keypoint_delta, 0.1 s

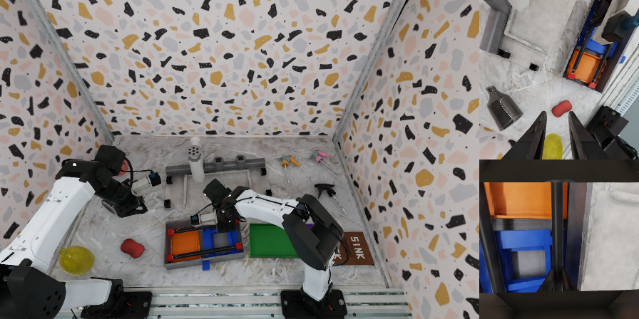R -62 819 378, -27 95 14, -19 -19 96, 14. L -298 671 366, 28 95 16, 51 -1 -86, 30. Camera 873, 1 77 64, 100 -1 0

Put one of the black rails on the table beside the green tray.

R501476498492496522498500495
